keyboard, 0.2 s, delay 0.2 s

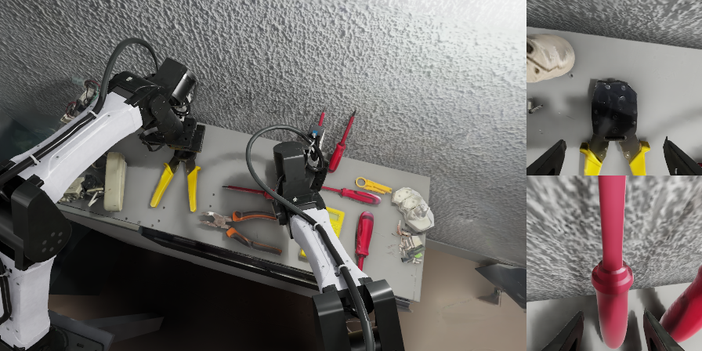R 116 718 327, 34 59 73, 92 -6 -39, 53. L -197 692 350, 3 99 15, 99 -1 -14, 86. Camera 750, 0 93 36, 100 0 0

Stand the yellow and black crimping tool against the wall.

L> f5
